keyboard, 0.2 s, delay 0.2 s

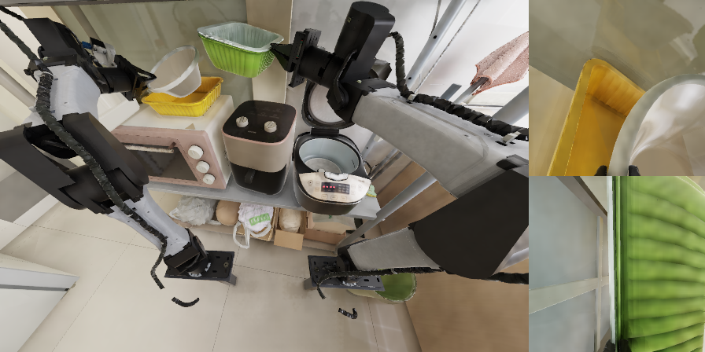R 23 73 465, -78 -19 60, -20 98 6, 4. L -375 155 558, 33 24 91, 72 -69 -7, 14. Camera 557, -2 76 65, 100 3 0

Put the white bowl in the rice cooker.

R> x4 L> a2 r3 s25 i1 q2 l1 x14
